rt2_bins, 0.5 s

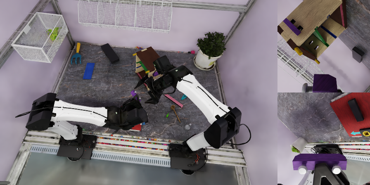R 212 -26 228, -8 66 -75, -57 -65 -51, 83. L 206 7 196, 92 -14 -37, -16 71 -68, 18. Camera -160 -30 888, 50 3 -87, 10 -100 2

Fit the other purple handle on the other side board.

0 127 139 115 127 126 128 16 128 128 128 127 128 128 255
